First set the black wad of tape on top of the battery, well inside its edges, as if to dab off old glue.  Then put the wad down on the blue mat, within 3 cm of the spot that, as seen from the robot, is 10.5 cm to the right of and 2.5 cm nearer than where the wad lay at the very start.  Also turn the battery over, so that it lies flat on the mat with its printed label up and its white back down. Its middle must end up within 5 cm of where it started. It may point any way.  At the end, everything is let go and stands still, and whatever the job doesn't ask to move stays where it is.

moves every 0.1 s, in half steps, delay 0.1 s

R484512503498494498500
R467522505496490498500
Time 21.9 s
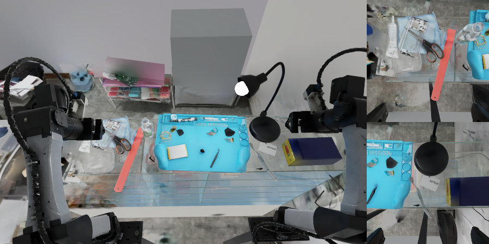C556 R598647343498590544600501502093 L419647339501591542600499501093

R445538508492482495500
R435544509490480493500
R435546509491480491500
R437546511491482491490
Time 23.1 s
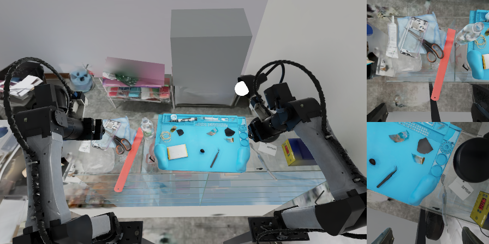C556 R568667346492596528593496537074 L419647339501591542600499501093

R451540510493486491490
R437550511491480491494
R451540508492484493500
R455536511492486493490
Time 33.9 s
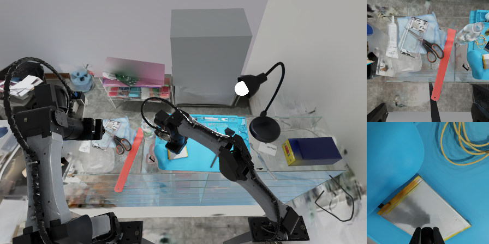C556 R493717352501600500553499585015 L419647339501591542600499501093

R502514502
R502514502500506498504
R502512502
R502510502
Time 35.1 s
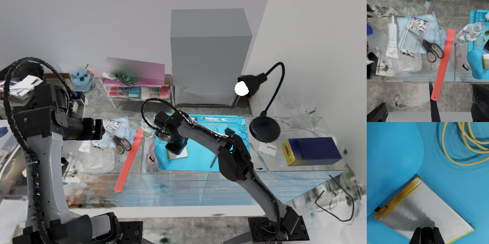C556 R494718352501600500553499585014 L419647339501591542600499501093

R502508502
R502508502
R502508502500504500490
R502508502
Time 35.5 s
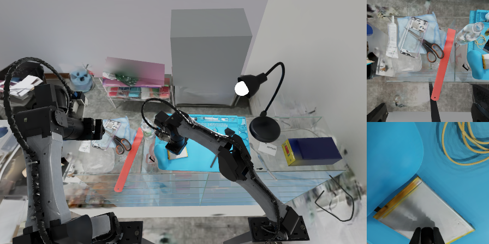C556 R494718352501600500553499585015 L419647339501591542600499501093

R502508502500504498504
R502508502
R502506502
R502506502500504500490
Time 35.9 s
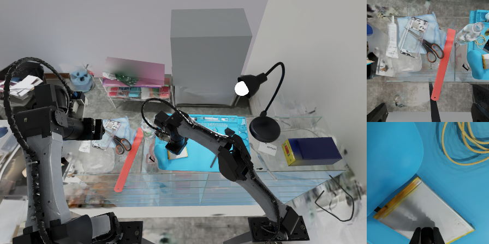C556 R494718352501600500553499585015 L419647339501591542600499501093

R502506502
R502508502502504500504
R502508502
R504504502500504498514
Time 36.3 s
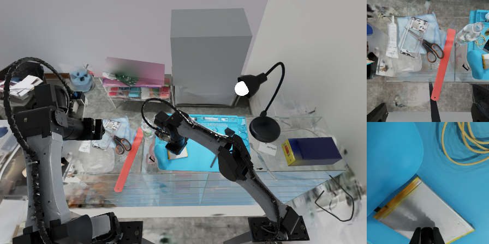C556 R494718352501600500553499585015 L419647339501591542600499501093

R504500500
R504500500500504498514
R504500502500504498505
hold
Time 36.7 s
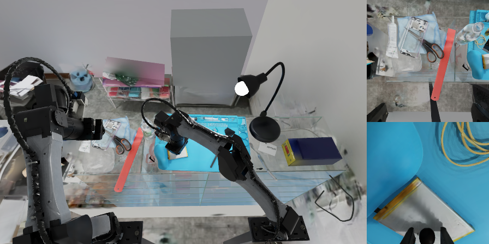C556 R493718352501600500554499584030 L419647339501591542600499501093

hold
hold
hold
hold
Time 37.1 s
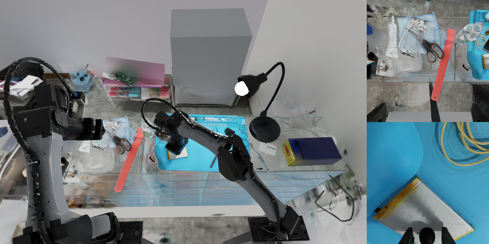C556 R493718352501600500554500584032 L419647339501591542600499501093

hold
hold
hold
hold
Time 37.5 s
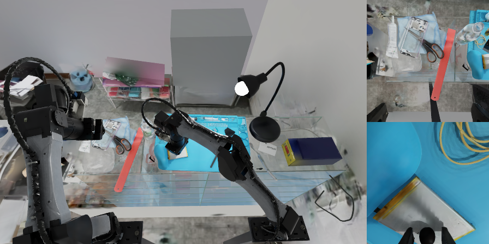C556 R494718352502600499555500584032 L419647339501591542600499501093

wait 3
R500500500500500500477
R500500500500500500477
R500500500500500500488
R500500500500500500495
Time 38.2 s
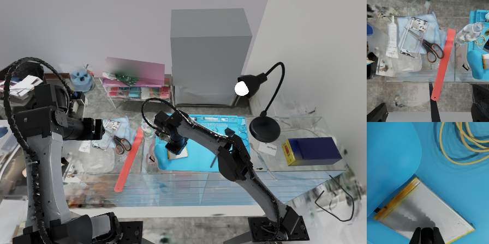C556 R494718352502600499555500584015 L419647339501591542600499501093

R500500500500500500495
R500500500500500500495
R502478500502500502490
R504454500504500504490
R530446496504498504504
R557438494504498504500
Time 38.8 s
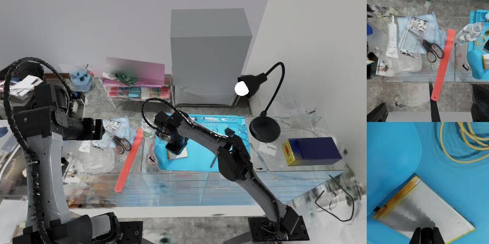C556 R494718352503600499555500584015 L419647339501591542600499501093

R569432493506498506500
R572436508509498511490
R573452514511498513490
R576470508509496511504
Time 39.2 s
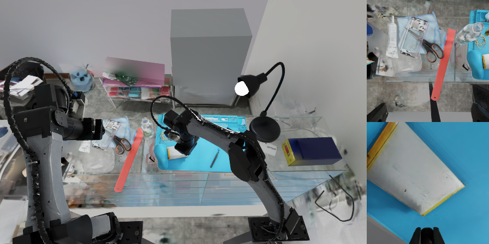C556 R506713348504600497556500583015 L419647339501591542600499501093

R578478506509494509500
R576476506509494509500
R576474506509494511490
R578472506509494509490
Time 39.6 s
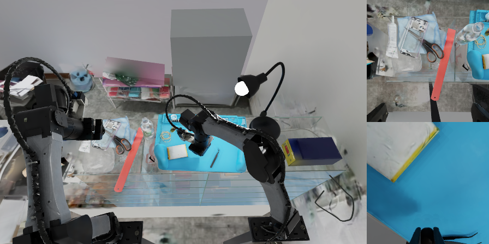C556 R521713347505600496557501582015 L419647339501591542600499501093

R580474504509492509504
R580478502510492507500
R580486500510492507500
R574490500510492507490
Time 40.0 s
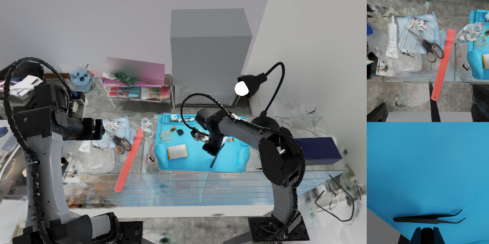C556 R535712347504600496557501582015 L419647339501591542600499501093

R564492501508492507490
R538490505508492507504
R522500506510492505500
R514508503508492505500
